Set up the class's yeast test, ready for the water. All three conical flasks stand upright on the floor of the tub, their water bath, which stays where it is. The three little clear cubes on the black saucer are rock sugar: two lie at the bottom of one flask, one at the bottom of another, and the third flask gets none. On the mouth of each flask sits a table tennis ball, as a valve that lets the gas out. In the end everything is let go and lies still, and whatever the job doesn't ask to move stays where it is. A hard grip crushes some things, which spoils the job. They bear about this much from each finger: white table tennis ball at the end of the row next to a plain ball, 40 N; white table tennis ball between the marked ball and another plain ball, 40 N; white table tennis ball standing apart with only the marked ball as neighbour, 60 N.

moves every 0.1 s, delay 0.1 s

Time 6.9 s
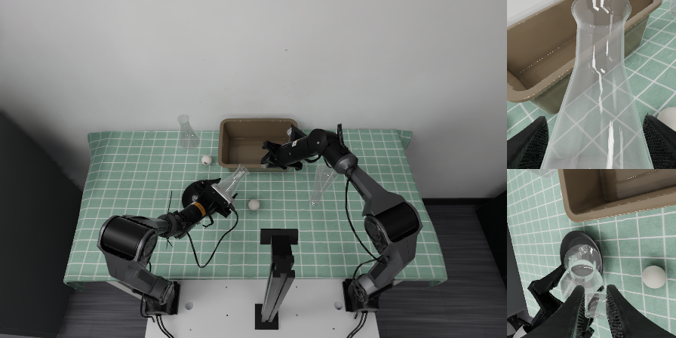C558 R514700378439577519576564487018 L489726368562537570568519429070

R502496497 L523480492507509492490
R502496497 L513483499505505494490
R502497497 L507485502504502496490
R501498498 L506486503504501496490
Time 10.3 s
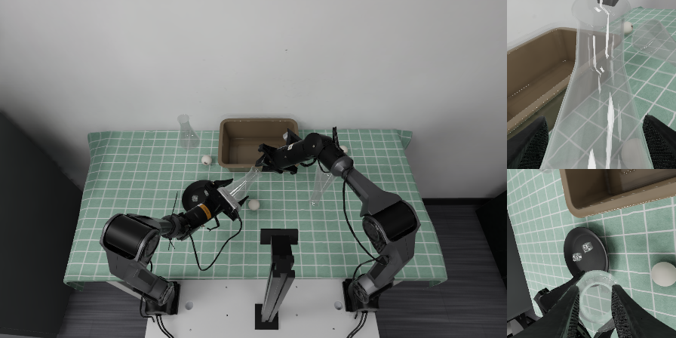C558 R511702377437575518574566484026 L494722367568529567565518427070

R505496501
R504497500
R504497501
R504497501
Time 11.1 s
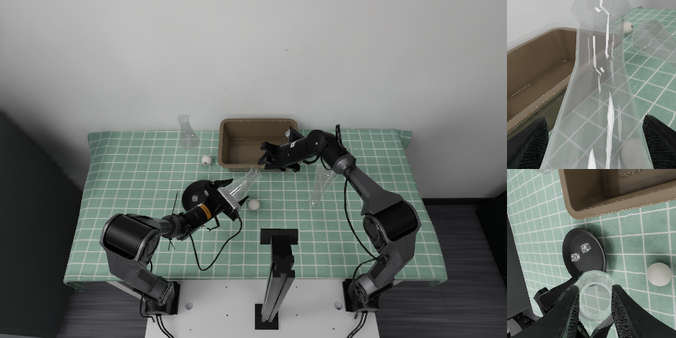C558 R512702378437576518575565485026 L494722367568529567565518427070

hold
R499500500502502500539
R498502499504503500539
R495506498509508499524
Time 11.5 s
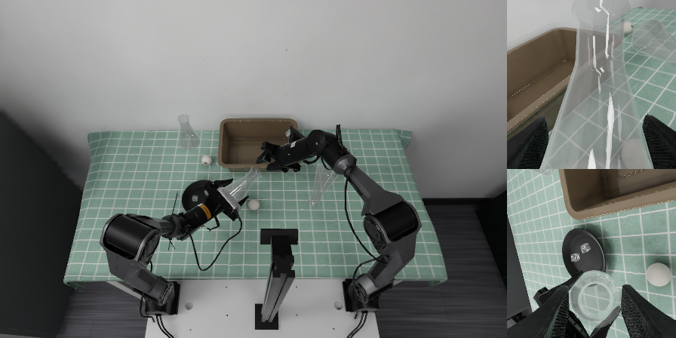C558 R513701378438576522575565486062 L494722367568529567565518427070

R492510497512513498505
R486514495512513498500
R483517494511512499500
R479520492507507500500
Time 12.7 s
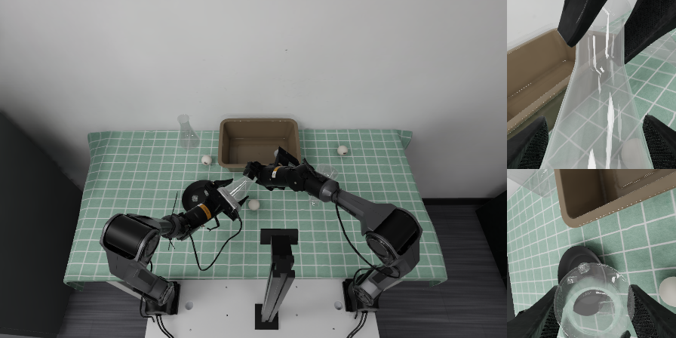C558 R503711373445572542574565485042 L494722367568529567565518426070

R497507498499500500460
R498507499499500500460
R498506498499500500460
R498505498 L499499499500500500531
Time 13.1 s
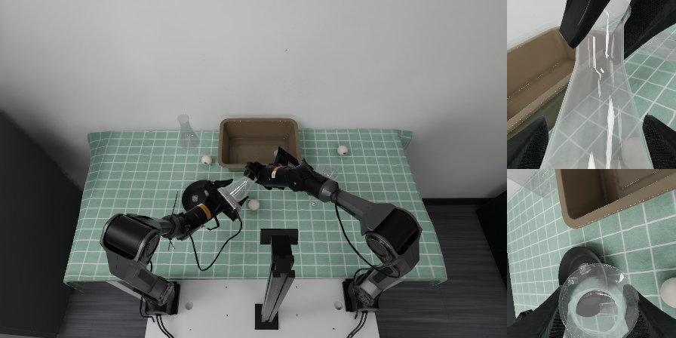C558 R503712373445572542574565485042 L494722367568530567565519427072

R499505498 L499499499500501500531
R499503498 L499499499500500500525
R499492501 L498506496498500501506
R503478507503501503490 L497510496497500502500
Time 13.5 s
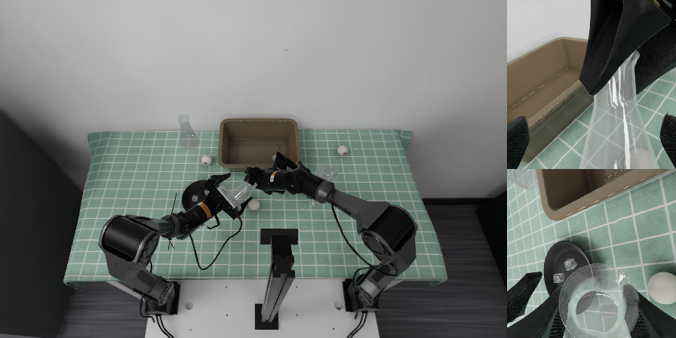C558 R503718371447576538577562483042 L495719368569525568565519427098

R507471510503501503490 L497511496496500503500
R515460521506499501490 L490511490496500503500
R523453533508498498490 L484509485495499504500
R524455551515494492490 L474505500496494505500
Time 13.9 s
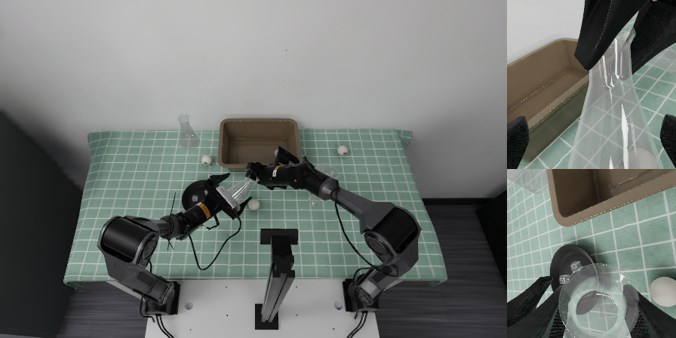C558 R507707378447574541578562489042 L492718366568526569566520427098

R521461563520491487490 L467503517496489507500
R521473573523488482490 L461503542495482508496
R524482578525487477490 L459500561494477509500
R530487578524488474490 L454498570493474508494
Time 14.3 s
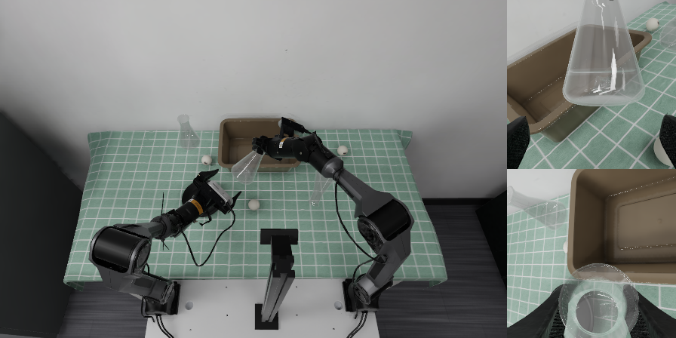C558 R513700401454572552588546515042 L481716380552532579577524440095

R534487577524488472490 L449501572491472507500
R539488572522490472490 L444503568488471505494
R542488568521491472490 L442503565487471503495
R536489552516494478490 L439503561483470499492
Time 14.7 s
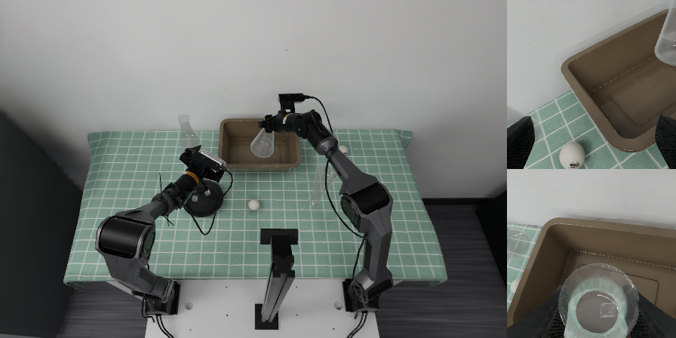C558 R521699422466571561593517532042 L466713401527540588589524462088

R530490537512496483490 L437502558481470496494
R518491519507498491490 L440501552477472490491
R510490509505499496490 L445501546476475485494
R506490505504500498490 L463503530479483485495
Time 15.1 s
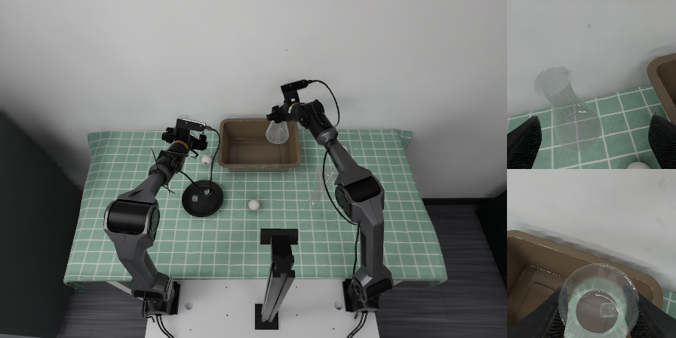C558 R527699431472570565593502537042 L446710421502555584599510491078

R506489504503500499490 L478505517483491487500
R506489504503500499490 L491508506489496492500
R506489504503500500490 L498510501493499497500
R505491503 L500510498495500499500
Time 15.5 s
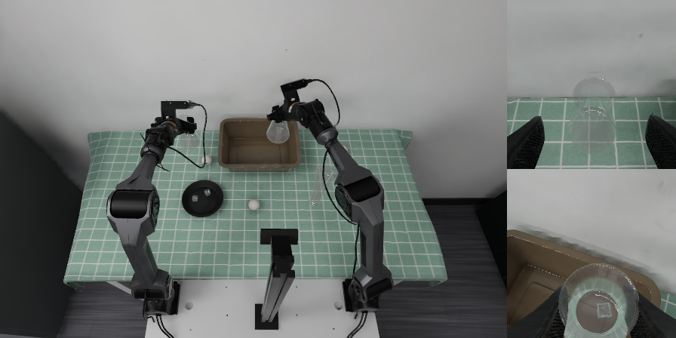C558 R528698431472570566593501538042 L441709426502564577600499499076

R504493502 L500509498496500500500
R502494501 L500508498497500500500
R500494501 L500508498
R499495500 L500507498
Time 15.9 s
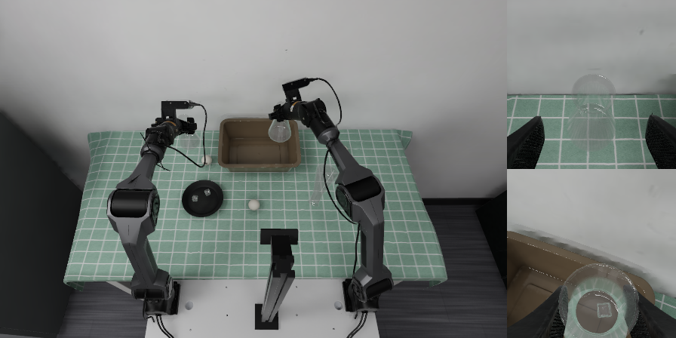C558 R529698432473570566593500538042 L441710426502565576600498499076

R499496500 L500505499
R499497500 L500503499
hold
hold
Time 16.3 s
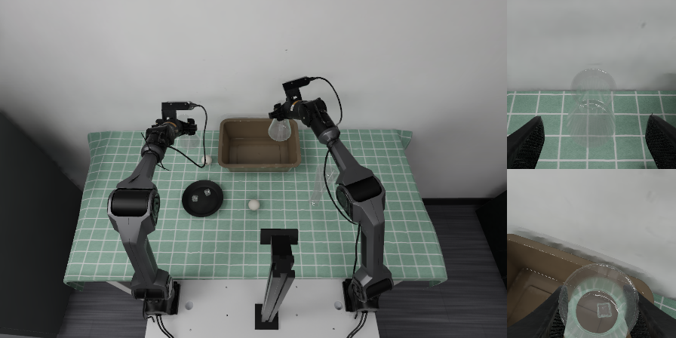C558 R529697432473569567593500538042 L441711426502566575600498499076

hold
R499506501 L500503503
R499511501 L500506506
R498528502501500500490 L500512513500500500494
R498542503 L500515519501500500494
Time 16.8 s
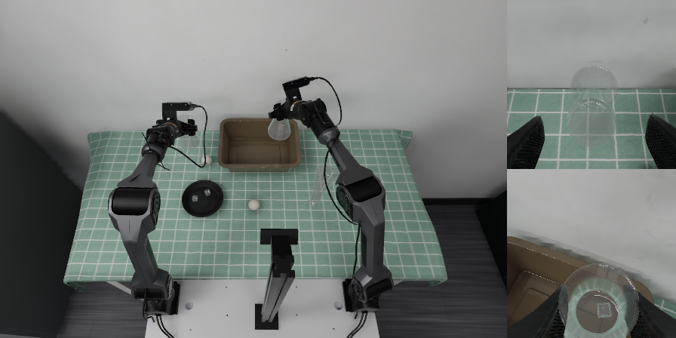C558 R529699432472567568593500538042 L441714427502567574600498499073

R497551503500500501490 L500517524501500500494
R497553503 L500517525
R497549503 L500515524502501500495
R497543502 L500513522
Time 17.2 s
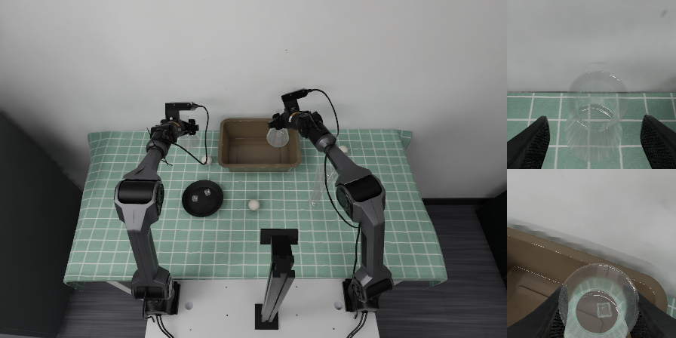C558 R528713433472566569593501537042 L440722434502568573600498500066

R498533501 L501508518503500500493
R498525500 L500505514503500500495
R498517499 L500500509
R499513498 L501497506
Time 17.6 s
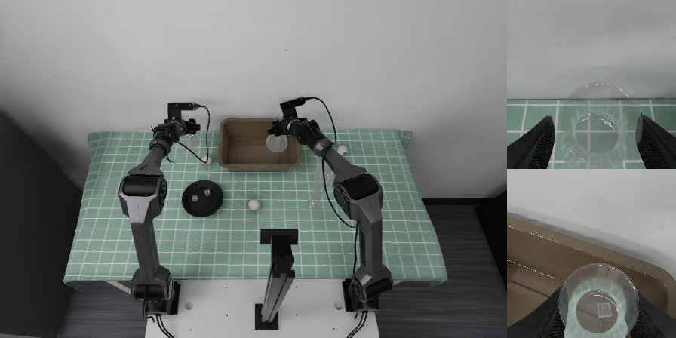C558 R528719434472566570593501537042 L440726438502568573600498499060

R499511498499500500529 L501495505502500500460
R499511497499500499529 L501494504502500500460
R499511497498500499524 L500495503502500500460
R500516495496500499505 L501496502502500500462
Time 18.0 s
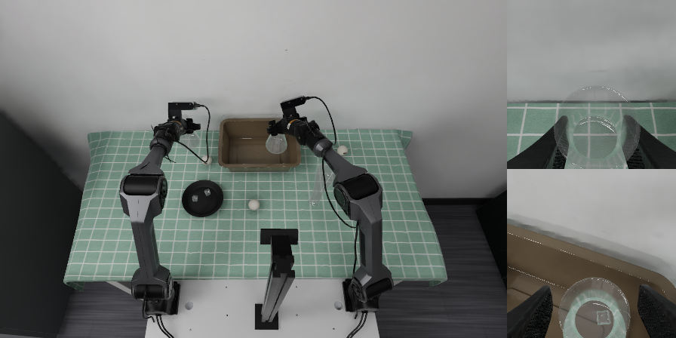C558 R528717435471563572593501537069 L440725438502568573600498499038

R500519494495500498500 L501496502502500500462
R500517494496500498500 L500496502502500500462
R500513496496500499500 L500496502
R502505493497500499500 L500486501
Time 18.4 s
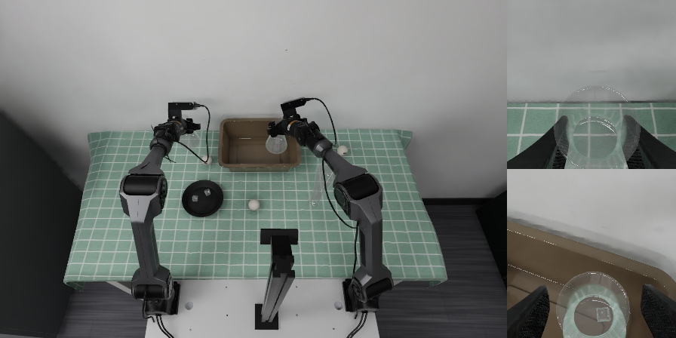C558 R528720434472565570593501536070 L440725438502568574600498499038

R503496489 L500477501
R509482479498500499506 L501452499
R514467470499501500506 L502428499
R525469466495504502508 L514418499504503500490
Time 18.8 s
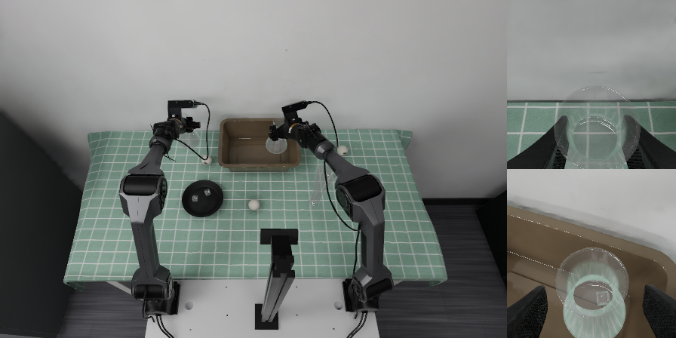C558 R531716427473568568593501536077 L441715438502569572600498499038

R534479465490508503505 L526421499504505500490
R546501464482515505507 L548444497503509500490
R555517464476521507505 L568465495501512500490
R558527460472525508508 L581479491501515500490
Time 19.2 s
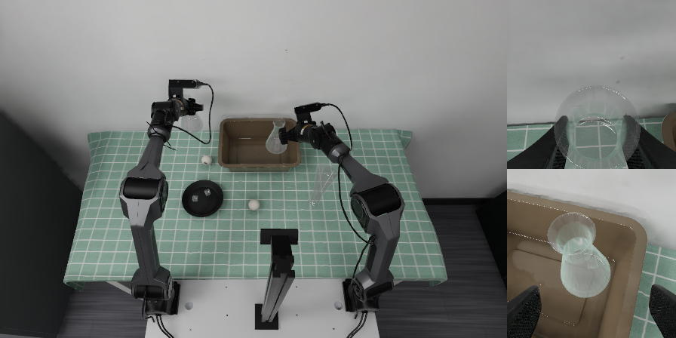C558 R546716415480579558597510520086 L457699439510567573599498488038

R557529456471526509505 L586486489501516500490
R552526451471527509507 L583489486501516500490
R549522448471528509505 L580490484501515499490
R542517447473527509507 L560489485502511499490
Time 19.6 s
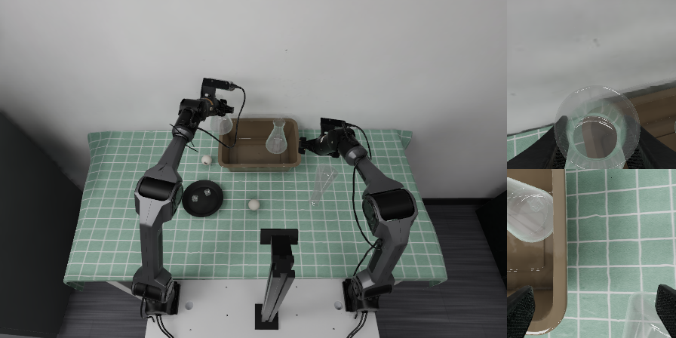C558 R561724401487592537598518490094 L482699435522568570596498471038

R536514446474526508505 L543488488502508499490
R525509457480520507500 L522488493502504499490
R516505468485515505500 L506488499
R508501482492508504500 L499489501
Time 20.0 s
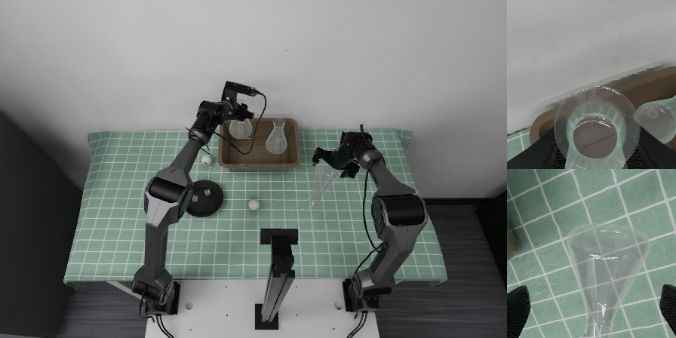C558 R571728387488598517591518462099 L494698432528568568593498464038

R503499491496504502500 L498490501
R501498496 L498490500
R500498497 L498490500
R500498497 L498490500
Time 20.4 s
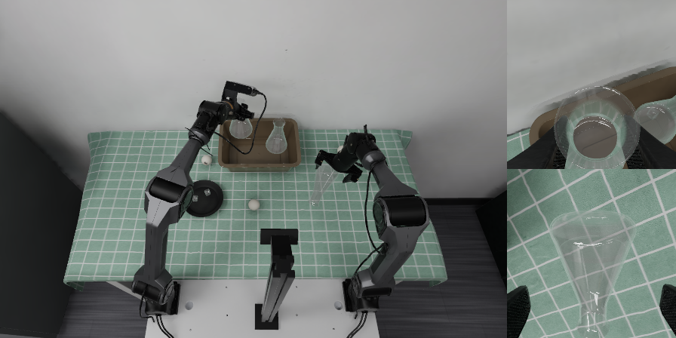C558 R572728385487598515590518459099 L494698432528567568593498464038

R501497498 L498491500
R501498498 L498492500
L499494500
L499496500
hold
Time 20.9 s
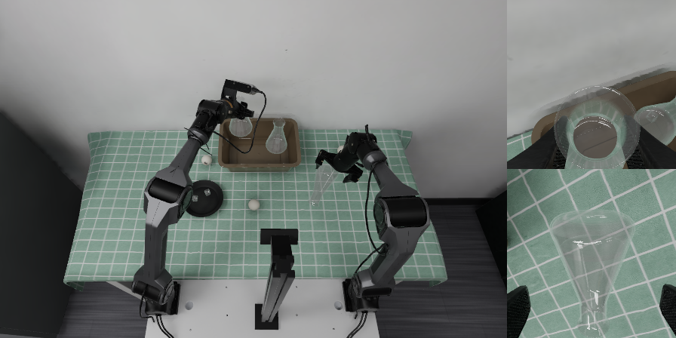C558 R572728385487598515589518458099 L493696432528566569593498464038

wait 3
R499505501 L500507500
R498510501 L500514501
R497520503 L501531501500500501490
R495528506 L501546502
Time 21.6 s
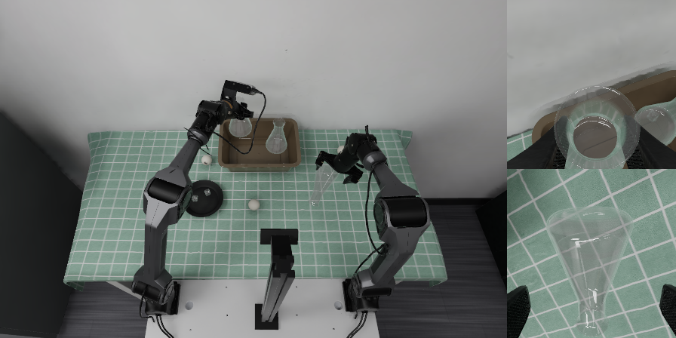C558 R572729384487598514589518458099 L493699432528566569593498465038

R493535509 L502556502
R492537509 L503559502
R492534509 L504553502501501501490
R492531508 L505547501
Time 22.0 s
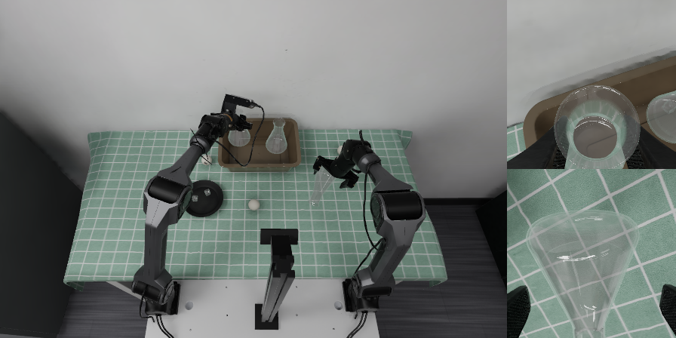C558 R572740386487598513588518456099 L491715432526567570594499466038

R493524507501499500492 L504535501
R494519506501498500492 L505525500
R495512505 L505517499
R495508504 L504513499
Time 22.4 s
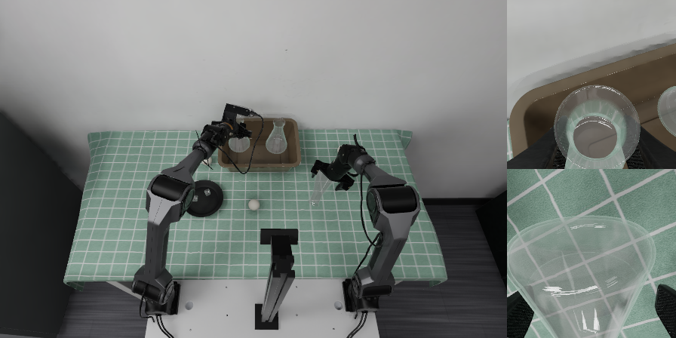C558 R571746387487598513588518456091 L491722433526566571594499466038

R496505503501498500460 L504511498499501501532
R496504502501498500460 L504511498499501501532
R497504501501498500460 L504511498499501501527
R497504502501498500460 L504513496498501501508
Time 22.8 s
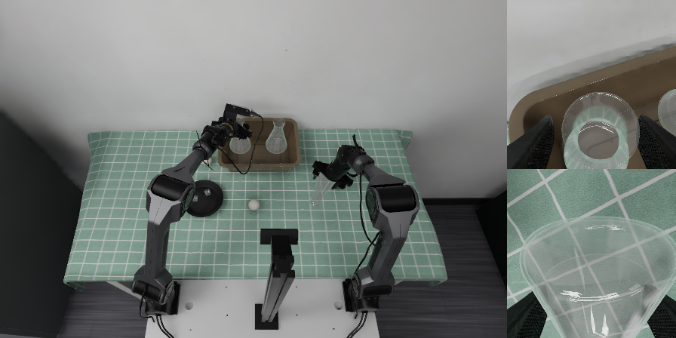C558 R570746387486598514588518456071 L492722434526564572594499466068

R498504502501498500460 L503514495497501501500
R498504501500499499460 L502513496497501501500
R498504501 L500512497497501501500
R499495500 L497505492
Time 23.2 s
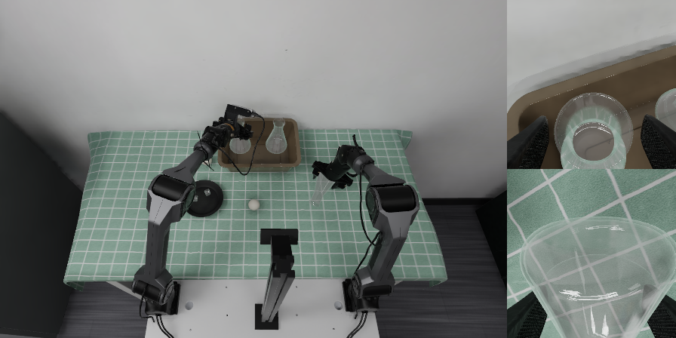C558 R570746388486598514588519457071 L493723433527565571594500465069

R499487500 L496496488
R495473497499503502490 L490480476498499500507
R491458496498506505490 L485465467498499500507
R480458492496514511490 L475470458495497501500
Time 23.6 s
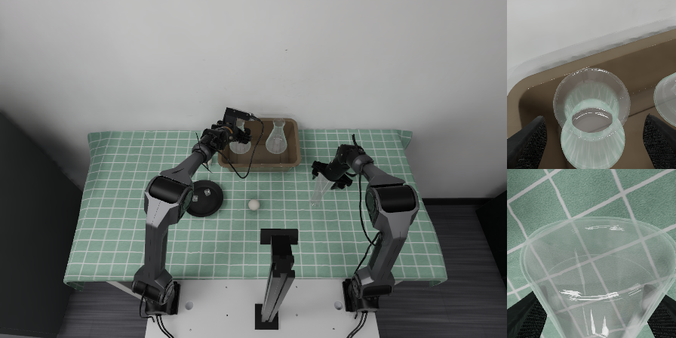C558 R569744386485598511588518455071 L490720426527567569594499465075

R470463489495521515490 L467483454492495501500
R461474485492527520490 L459507449487492502488
R457480482489530522490 L452524447484489503488
R457482480486531522490 L449532444482488503485
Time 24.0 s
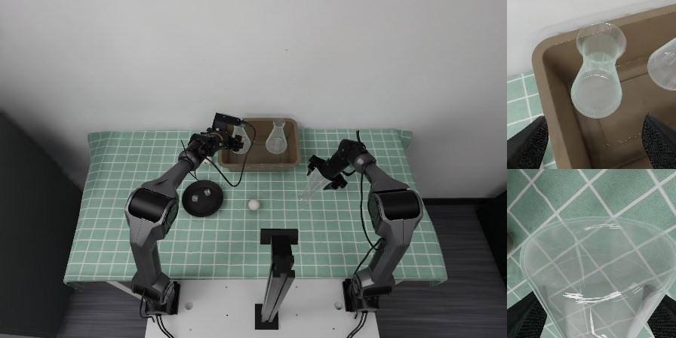C558 R557737381469595508565528429071 L478720407520577561596497472062

R458482480485532522490 L449534441482488503491
R459480481483531522490 L451532439483488503487
R460478482482531522490 L454531437483487503491
R460476483481530521490 L458529437484488503488
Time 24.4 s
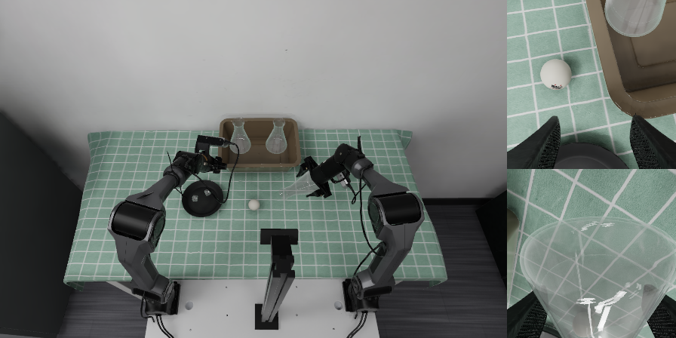C558 R546734375453588505534524409071 L465730389511587548599497483048

R461475482480529521490 L460528437485488503492
R463474483479529521490 L469521451488491503494
R464473483478528521490 L477514464491493502500
R467473486478526520490 L487506481496495501500
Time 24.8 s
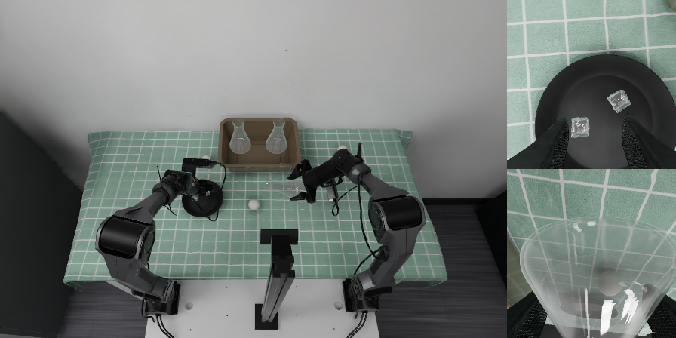C558 R533730369436577504495502400071 L455738371504593536600498494039

R469472487478525520490 L492502491498497501500
R476475491483519516490 L495500496
R482477493487514512490 L496499498
R489481496493507508490 L497499498
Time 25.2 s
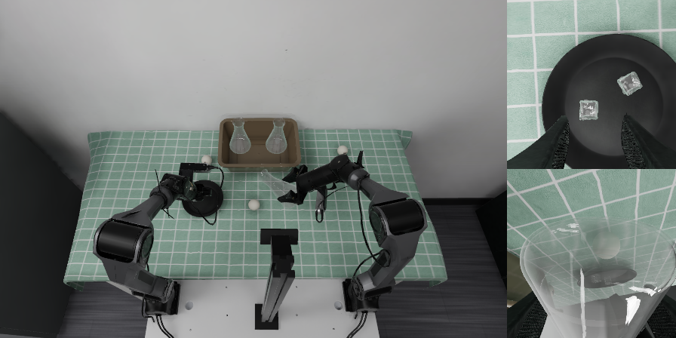C558 R527726367428569505477483404071 L454738370503593535600498495039

R493484497497503506490 L497499498
R495486498499501504490 L497499498
R495487498500500504490 L498500499
R496486498500500504490 L498500499
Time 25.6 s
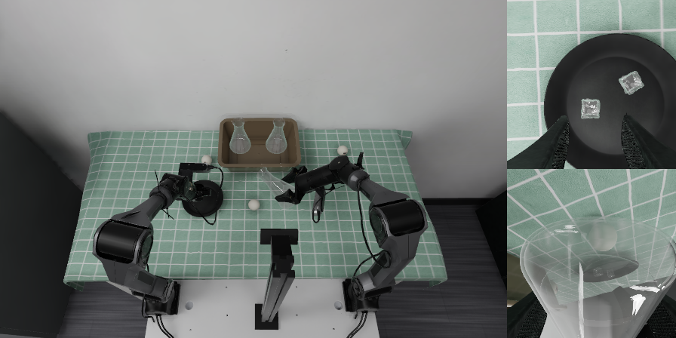C558 R527726367427568505474480406071 L453738370503594535600499496039

R496487498500500503490
R496489498
R497492498
R498495499
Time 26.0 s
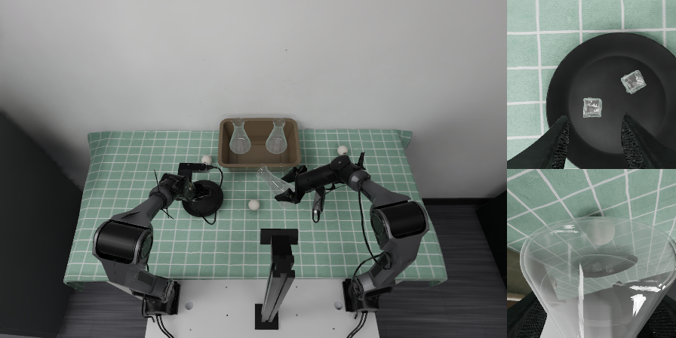C558 R526723366426567505474479406071 L453738370503594535600499496039

R498496501
R499498501
R499498501
hold
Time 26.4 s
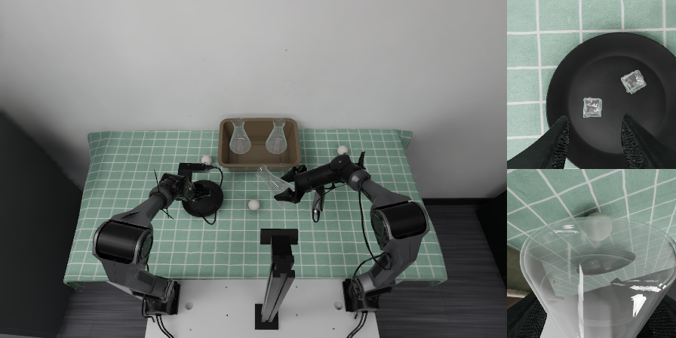C558 R525723366425566505474479406071 L453738369503594535600499496039

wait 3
L500504502
L500508504
L499519508
L499529512
L499531512
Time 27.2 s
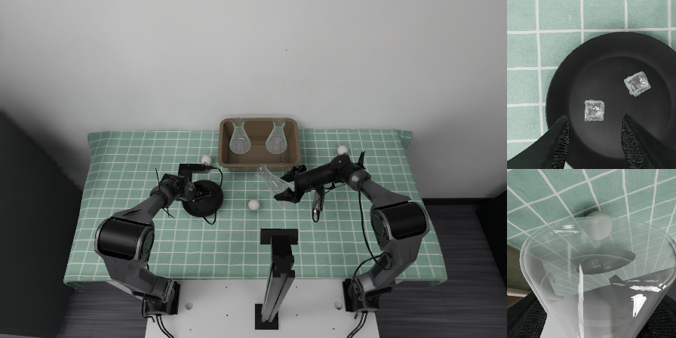C558 R525722366425566505474479406071 L452742371502594534600499496039

L500528510
L501520507501500499495
L502515505501500499495
L502509503
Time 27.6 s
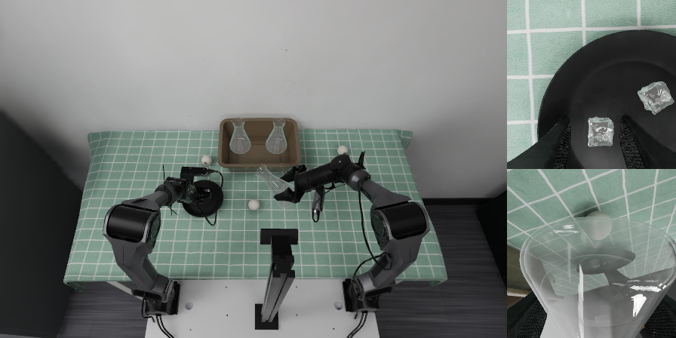C558 R525722366425566505474479406071 L452749373502594534600499495035

L502505502
L502503502500499499465
L502503502500499499465
L502503502500499499480
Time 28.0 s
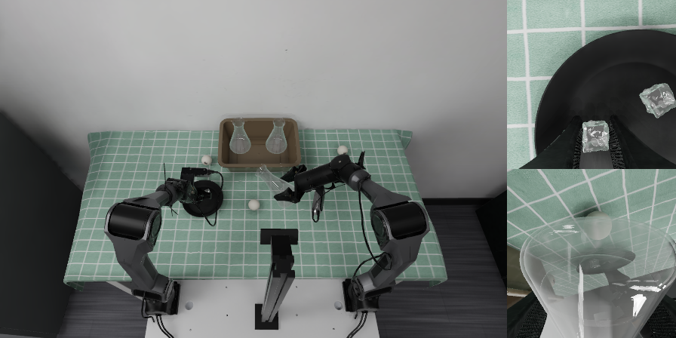C558 R525722366425566505474479406071 L452750373502594535600499495018

L502503502500500499482
L501503502500500499482
L501502501500500500482
L501493500
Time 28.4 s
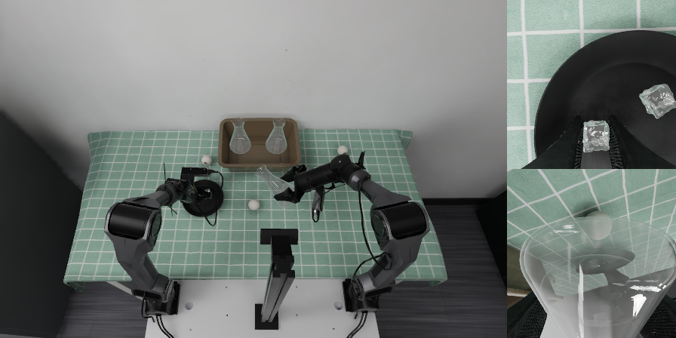C558 R525722366425566505474479406071 L452750373503593535600499496018

L501484500
L513467505499495494490
L526450513500492489490
L546442517500488481490
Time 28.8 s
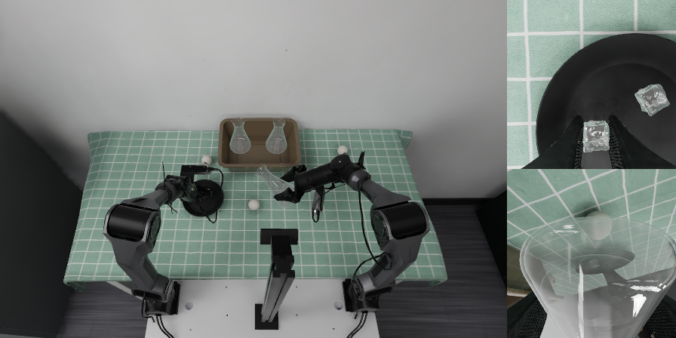C558 R525722366425566505474479406071 L455744375505594534600495500018

L560442517498486476490
L568443511495487473490
L570442507494488472490
L569443499492492472490
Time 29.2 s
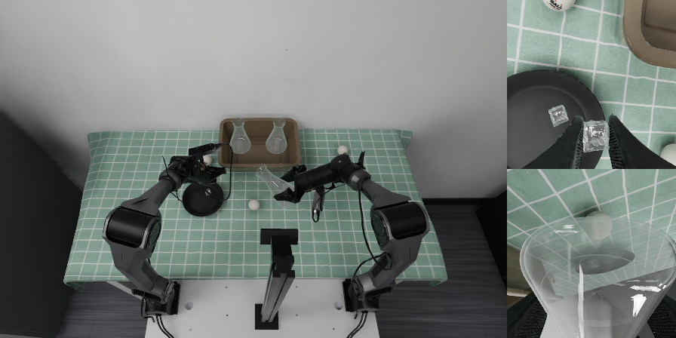C558 R525722366425566505474479406071 L475726381525591534594468515018

L568443494491494473490
L565443488490497475490
L562442484490499476490
L547453484492501481490
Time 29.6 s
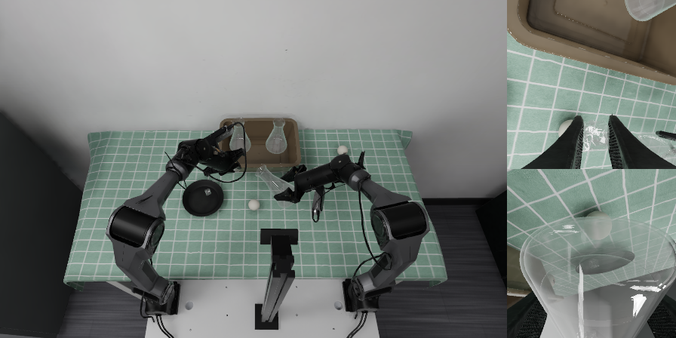C558 R525722366425566505474479406071 L497709380548583528580445525018

L534464486494502486490
L518478490497502492490
L509487493499501496490
L504492495
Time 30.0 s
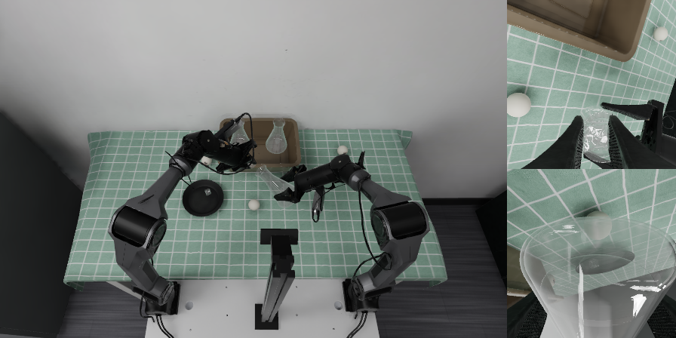C558 R525722366425566505474479406071 L504702378557578523573438528018

L503493496
L503493496
L503492496
L502493497
L501493498
